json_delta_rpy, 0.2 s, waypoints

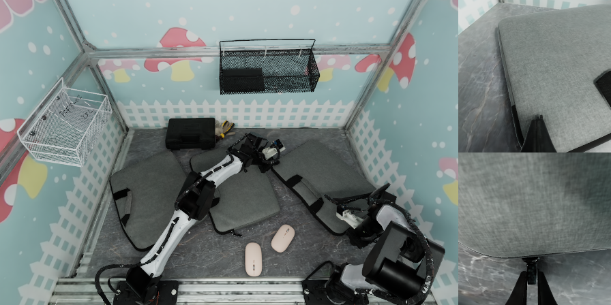R 159 -418 19, 0 0 -100, 44 -90 0, 8. L 497 -174 43, 22 -82 -53, -96 -27 1, 0. Camera -124 36 886, 63 0 -78, 0 -100 0

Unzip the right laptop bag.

{"right": {"position": {"x": -31.4, "y": 41.7, "z": -9.1}, "rotation": {"roll": 4.0, "pitch": 5.3, "yaw": -8.5}, "grip": 0.00}, "left": {"position": {"x": -6.2, "y": 3.5, "z": -29.0}, "rotation": {"roll": 2.3, "pitch": 2.7, "yaw": 0.3}}}
